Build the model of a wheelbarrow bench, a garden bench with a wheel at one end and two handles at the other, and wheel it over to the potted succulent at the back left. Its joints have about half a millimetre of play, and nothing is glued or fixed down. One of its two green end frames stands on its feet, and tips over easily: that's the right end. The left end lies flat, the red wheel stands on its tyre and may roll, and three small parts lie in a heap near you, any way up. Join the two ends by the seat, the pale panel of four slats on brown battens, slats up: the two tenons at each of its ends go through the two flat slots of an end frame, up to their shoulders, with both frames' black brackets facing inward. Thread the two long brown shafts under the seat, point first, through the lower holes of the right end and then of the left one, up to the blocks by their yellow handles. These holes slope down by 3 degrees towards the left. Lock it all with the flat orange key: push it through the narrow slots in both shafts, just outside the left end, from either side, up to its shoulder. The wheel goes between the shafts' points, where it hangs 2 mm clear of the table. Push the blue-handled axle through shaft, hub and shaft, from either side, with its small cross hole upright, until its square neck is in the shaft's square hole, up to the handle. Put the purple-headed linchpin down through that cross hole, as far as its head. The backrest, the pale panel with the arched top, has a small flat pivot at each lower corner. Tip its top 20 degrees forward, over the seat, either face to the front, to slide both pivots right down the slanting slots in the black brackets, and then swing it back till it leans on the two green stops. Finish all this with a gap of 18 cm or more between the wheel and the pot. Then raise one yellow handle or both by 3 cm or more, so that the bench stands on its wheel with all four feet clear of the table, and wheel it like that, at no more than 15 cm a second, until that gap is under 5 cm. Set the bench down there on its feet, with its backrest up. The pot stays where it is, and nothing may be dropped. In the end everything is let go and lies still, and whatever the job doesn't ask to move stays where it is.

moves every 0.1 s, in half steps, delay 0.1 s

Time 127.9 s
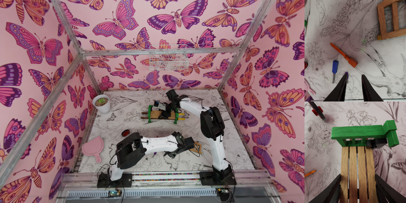C551 R508706384437577504508501600066 L518711321480592535582535455033

L487494498547410468500
L485494496548412466500
L482498497548414463500
L482500497546420465500
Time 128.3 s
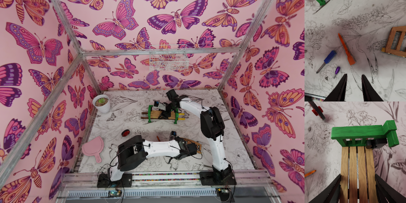C551 R508706384437577504508501600066 L520710319480588544597523499033

L481500498545424464500
L485500504539440472500
L482500507531454478500
L481500508523472490500
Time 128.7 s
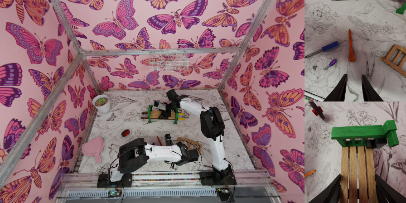C551 R508706384437577504508501600066 L520710318480583551595504532033

L481500508517484498500
L482500507512492504500
L482500504509496504500
L482500504508498506500
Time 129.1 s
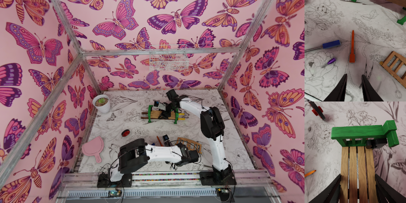C551 R508706384437577504508501600066 L520710318479582553592498539033

L482500504507500508500
L485500504507502508500
L488498503505502506500
L492498501
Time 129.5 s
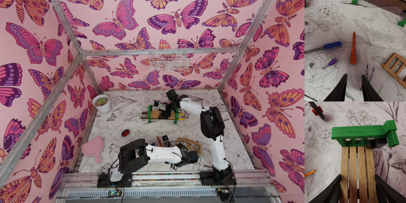C551 R508706384437577504508501600066 L518710319478580555592499539033

L493498500
L494498501
L496500499
hold
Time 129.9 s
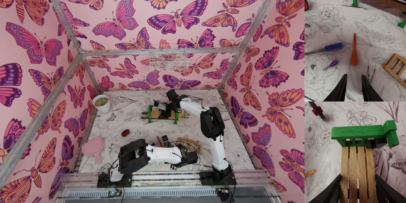C551 R508706384437577504508501600066 L517710319477579556592500538033

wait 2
L498502503
L497506508
L494516515
L497522520
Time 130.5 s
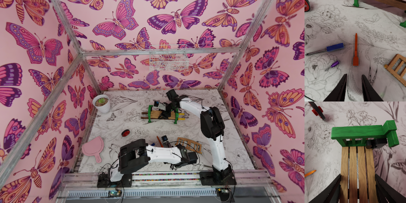C551 R508706384437577504508501600066 L516711319475579556592502538033

L500530527
L504528531499500494500
L507528530499500494500
L510520523500502493500
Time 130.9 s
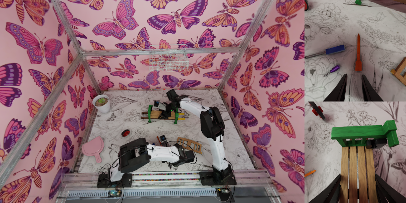C551 R508706384437577504508501600066 L514715322475579555592502539033

L510522520
L510520517
L508520519
L507520520
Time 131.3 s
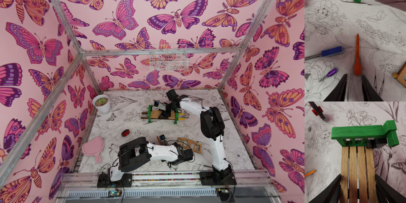C551 R508706384437577504508501600066 L514717323476580555592501538033

L507518518
L507516518
L507516518
L506514515
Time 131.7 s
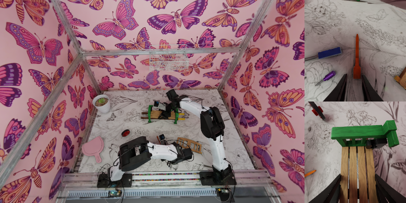C551 R508706384437577504508501600066 L514719324476580555593501538033

L508510513
L509508512
L507506510
L507506510
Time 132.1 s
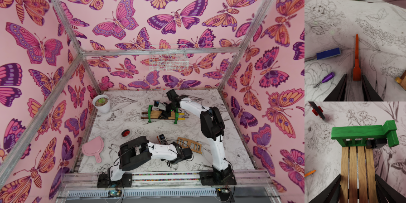C551 R508706384437577504508501600066 L514719325477580555593501538033

L507506510
L506506509
L505504506
L505500504
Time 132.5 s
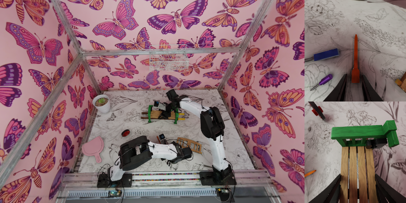C551 R508706384437577504508501600066 L514720326477580555593500538033

hold
hold
hold
L500500500500500500466
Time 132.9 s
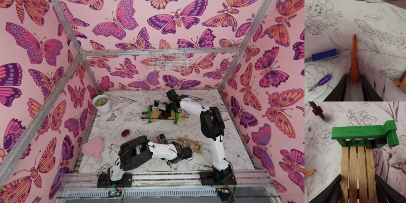C551 R508706384437577504508501600066 L514720326477580556593500538033

L500500500500500500466
L500500500500500500486
L500500500500500500485
L500500500500500500485
hold
L500490500
L500482500
L488464506500506500490
L476448515501510498490
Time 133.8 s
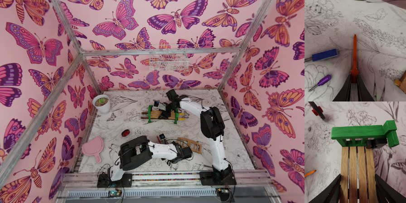C551 R508706384437577504508501600066 L514720326477580555593501537015

L445442536502524497490
L419442554506538495490
L400454573509552492490
L405464586513564490490
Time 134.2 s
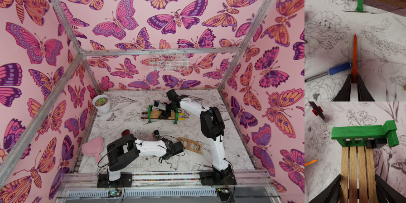C551 R508706384437577504508501600066 L498715332482580557596503527015

L434472588512566487490
L465476586512566484490
L511480578512556484490
L534484568511546486490
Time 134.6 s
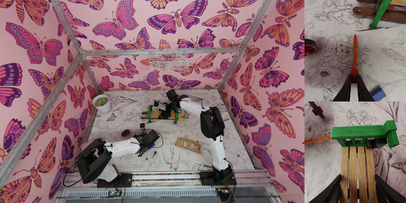C551 R508706384437577504508501600066 L479715344494580560600502507015

L548482549511534486490
L546486535508524486490
L539486524508516486490
L534482518506512485490
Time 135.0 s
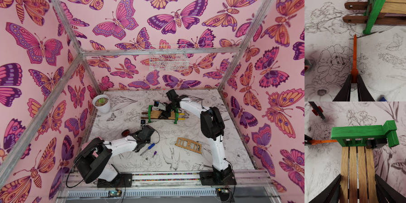C551 R508706384437577504508501600066 L482715349502579561600501495015

L531480516506508485490
L529480514506506485490
L528480513506506485490
L528480513506506485490
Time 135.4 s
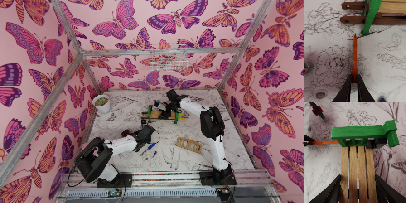C551 R508706384437577504508501600066 L483715350504579561600500493015

L524482511507504488490
L517484508504502491490
L511486506504502495490
L508490503
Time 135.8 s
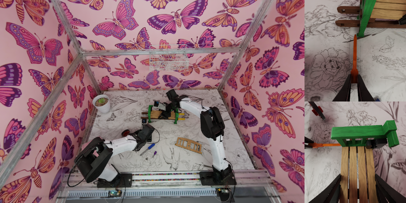C551 R508706384437577504508501600066 L485714351508578562600496492015

L505490504
L505490504
L503492502
L502494501
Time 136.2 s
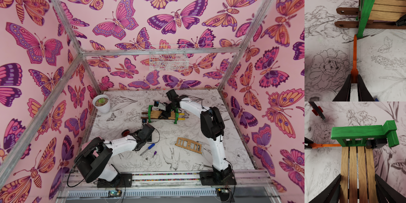C551 R508706384437577504508501600066 L485713351509578563600495491015

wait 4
L499502502
L500502503
L503500510
L503502512498500499490
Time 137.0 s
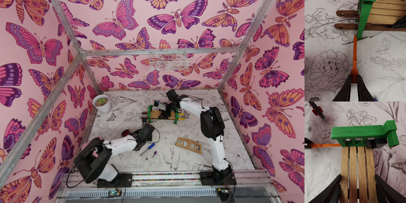C551 R508706384437577504508501600066 L486712352510577563599495491015

L502504514
L499512514
L499516512
L498516509
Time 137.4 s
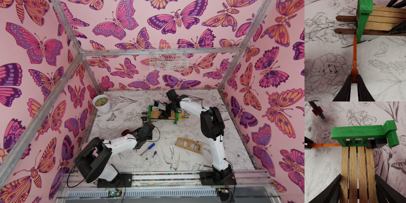C551 R508706384437577504508501600066 L486711354510576564599494491015

L500514507
L499512504
L500512503
L499512502
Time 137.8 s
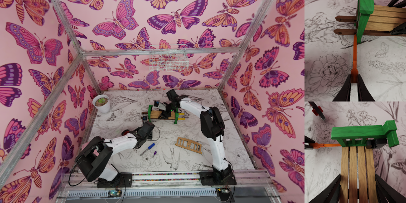C551 R508706384437577504508501600066 L486711354510577563599494491015

L499512502
L499512502
L500508503
L502502501
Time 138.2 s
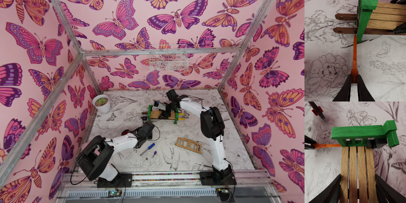C551 R508706384437577504508501600066 L486713354510578562599495491015

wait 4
L500500500
L499500502
L498500503
L499502504
L499502504
L499502504
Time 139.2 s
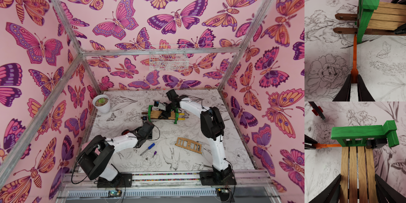C551 R508706384437577504508501600066 L486713355510577563599494491015

hold
hold
L500502503
L500502503
